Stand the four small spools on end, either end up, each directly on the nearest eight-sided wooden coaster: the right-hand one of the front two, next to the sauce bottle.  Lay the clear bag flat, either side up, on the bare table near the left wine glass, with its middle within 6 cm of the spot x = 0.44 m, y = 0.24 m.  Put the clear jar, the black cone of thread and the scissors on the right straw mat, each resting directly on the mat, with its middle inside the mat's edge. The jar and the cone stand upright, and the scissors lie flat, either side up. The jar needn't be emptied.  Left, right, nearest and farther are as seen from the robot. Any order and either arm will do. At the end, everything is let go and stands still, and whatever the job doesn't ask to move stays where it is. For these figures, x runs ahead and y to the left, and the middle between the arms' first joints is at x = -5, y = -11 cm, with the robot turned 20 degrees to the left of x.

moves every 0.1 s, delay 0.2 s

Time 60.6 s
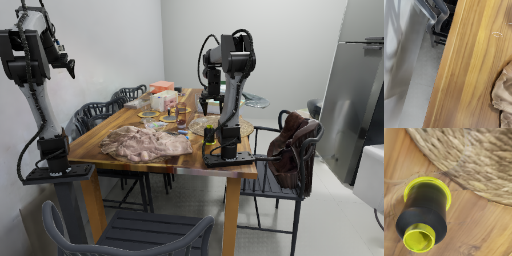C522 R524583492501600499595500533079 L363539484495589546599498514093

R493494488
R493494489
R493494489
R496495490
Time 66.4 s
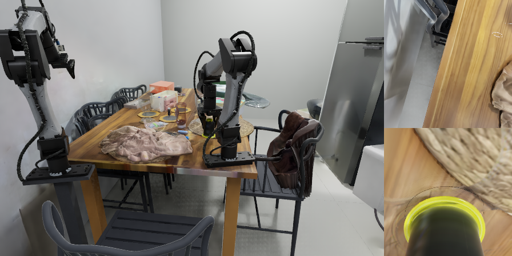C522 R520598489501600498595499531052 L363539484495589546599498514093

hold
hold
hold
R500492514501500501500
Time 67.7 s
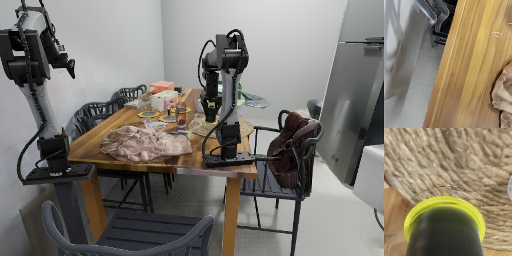C522 R524588510499600502596500528052 L363539484495589546599498514093

R509493523
R512494524498500503500
R516493532499501503500
R513496525
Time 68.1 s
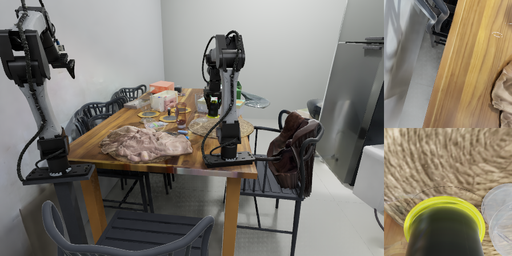C522 R528584520498600502597502526052 L363539484495589546599498514093

R513501522
R515505522498498502500
R519507529498499502500
R516507522
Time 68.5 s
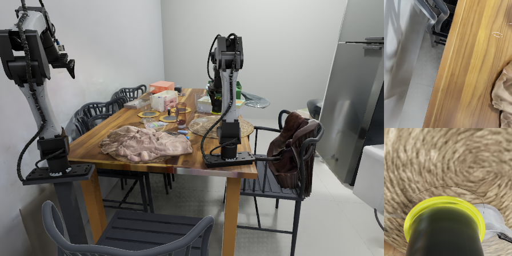C522 R535583531496600503597503524052 L363539484495589546599498514093

R514517515498497500500
R511526509497495499500
R512533512497494498500
R511528511499495498500
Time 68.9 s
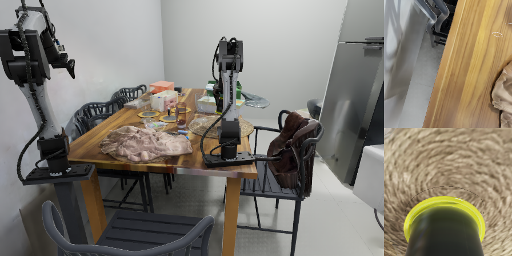C522 R541587538496600500597504525052 L363539484495589546599498514093

R509526509500496497500
R505522506501496497500
R503524502500496497500
R501526501499497497500
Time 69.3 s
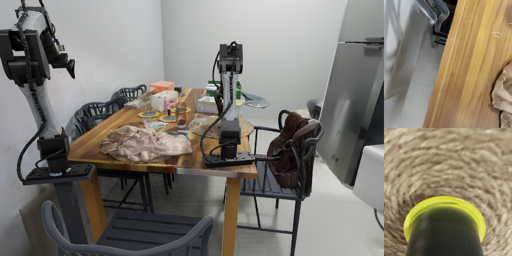C522 R544594541498600499596503528052 L363539484495589546599498514093

R501520501499497498500
R500517501
R500516501
R499517499
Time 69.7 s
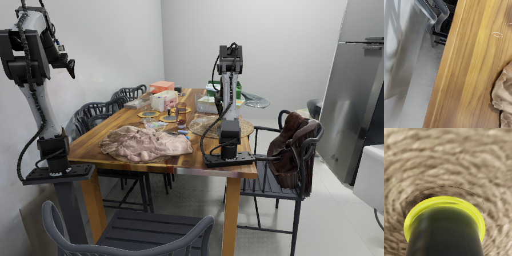C522 R544598540499600498595502531052 L363539484495589546599498514093

R499517499
R499517499
R499517499
R499515499
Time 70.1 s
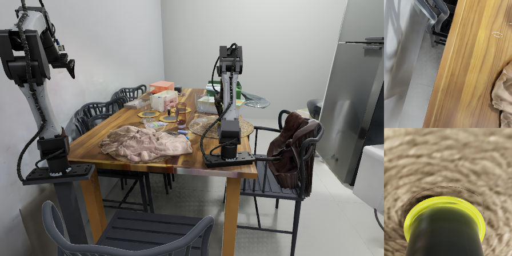C522 R544601541499600498595501531052 L363539484495589546599498514093

R499512498
R499510498
R499509498
R499509497499500499526
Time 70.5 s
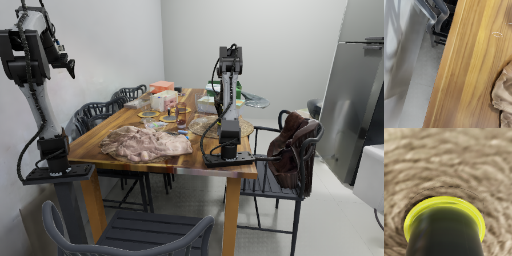C522 R544603541499600499595501531052 L363539484495589546599498514093

R499508497499500499526
R500507497499500499515
R499504499
R499502500
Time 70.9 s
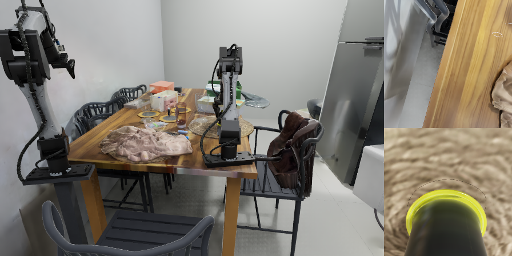C522 R545604540500600498595501531077 L363539484495589546599498514093

R499502500
R499501500
R498501499
R498501499
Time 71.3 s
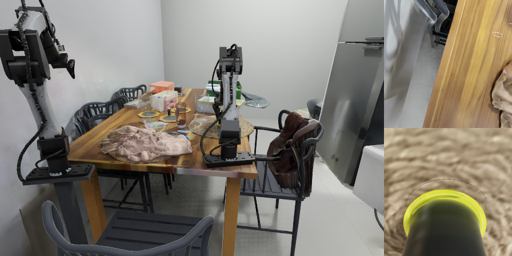C522 R545604541500600499595500531077 L363539484495589546599498514093

hold
hold
hold
hold
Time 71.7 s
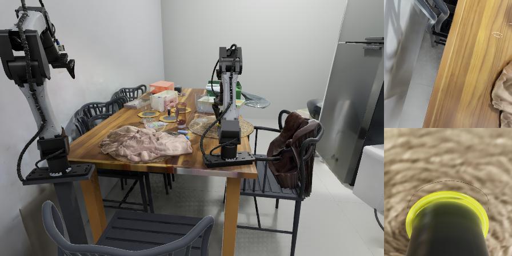C522 R544605540500600498595500532077 L363539484495589546599498514093

R500486500
R500472500
R501459499
R501450499502499501500
R495449487503496503500
R489448475504493504500
R479453469504489504500
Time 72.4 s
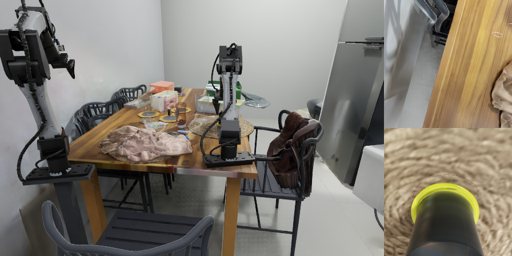C522 R544596541500600499595500532077 L363539484495589546599498514093

R469462467504487504500
R461473468503485504500
R471484476502489504500
R471486480502490503500
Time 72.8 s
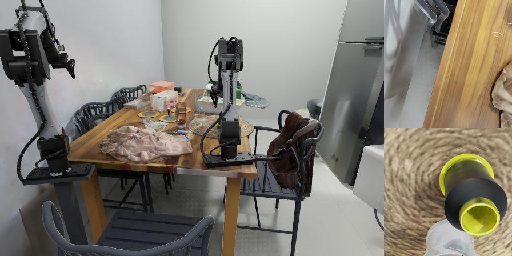C522 R539586534499600502592500540077 L363539484495589546599498514093

R469487481503490502500
R462487479503488501500
R470486485504491501500
R471487488504492501500
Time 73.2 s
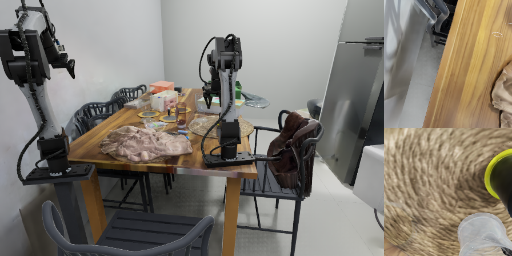C522 R528585527497600499586503550077 L363539484495589546599498514093

R470490487504492501500
R464493484503491500500
R471491488504492500500
R472491491504493500484
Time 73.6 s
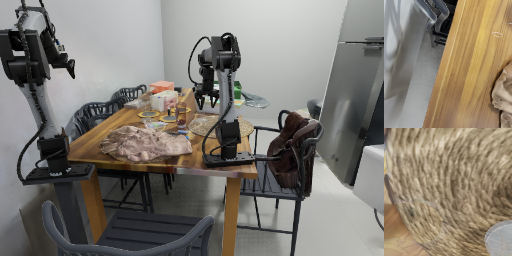C522 R516585521498600498579503562077 L363539484495589546599498514093

R470492491504493500484
R464493489504491500491
R471493491503493501500
R472495493503493501488
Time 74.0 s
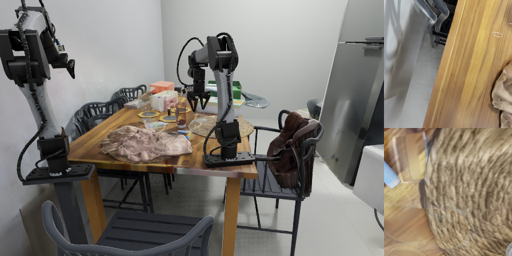C522 R504586517499600499572502570062 L363539484495589546599498514093

R470497494502493500488
R461499493502491500493
R467499496502492500500
R468498500502493501488
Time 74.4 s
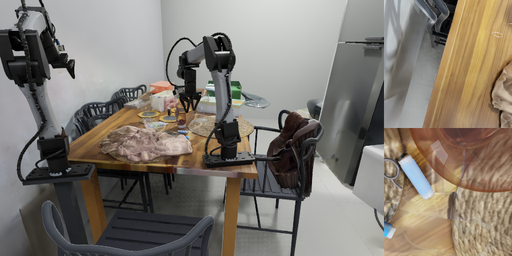C522 R496586514500600499565501576051 L363539484495589546599498514093

R469497501502493501488
R467496502502492501494
R468497498501492501500
R480496499501495501500
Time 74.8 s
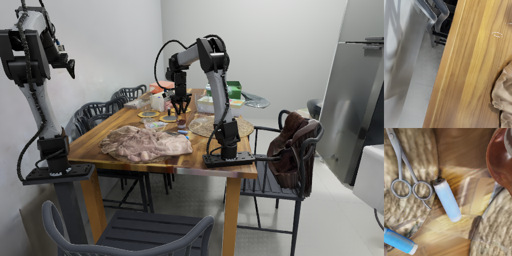C522 R485588512501600498557501582039 L363539484495589546599498514093

R486495500501497501493
R487494500501497500493
R485494501501497501495
R487495500501496500500
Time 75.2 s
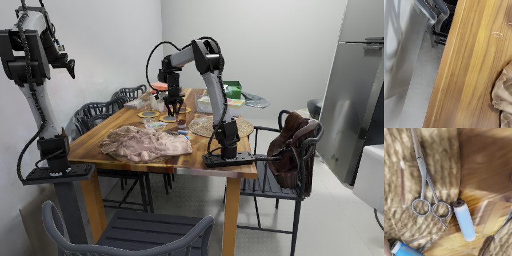C522 R478590511501600499552501586035 L363539484495589546599498514093

R490495499
R491494500500497500500
R491494500
R491494500500497500500
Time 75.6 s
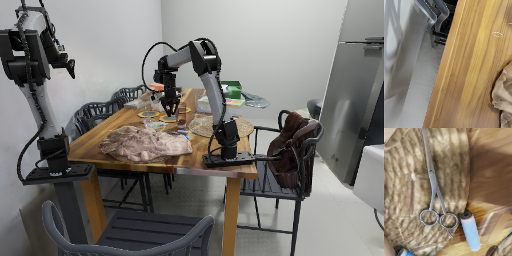C522 R474590511502600499549500587032 L363539484495589546599498514093

R494494499
R496494500
R498493500
R499493501
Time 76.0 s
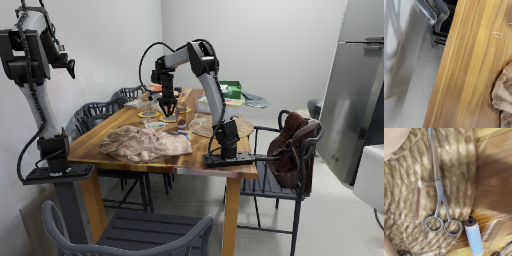C522 R472590510502600498547501588032 L363539484495589546599498514093

R499493501
R499493501
R499494501
R500497500
hold
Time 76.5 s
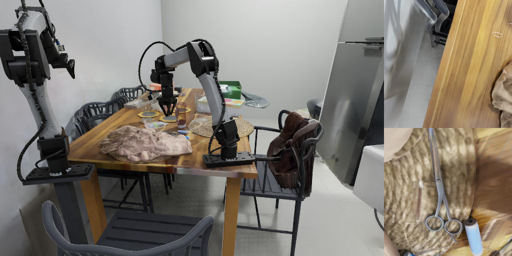C522 R471589511502600499547500588032 L363539484495589546599498514093

hold
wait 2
R499513500501497501500
R498526500501495501500
R497540500500494501500
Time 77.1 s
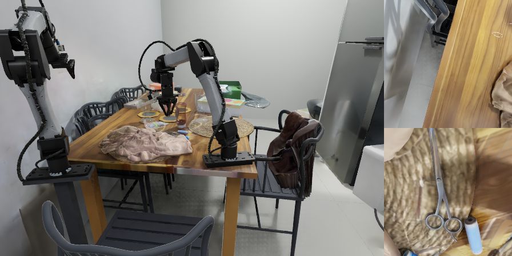C522 R471589511502600499546500589032 L363539484495589546599498514093

R494544501501492501500
R491541504502493502500
R491539505502493502500
R492535505503494503500
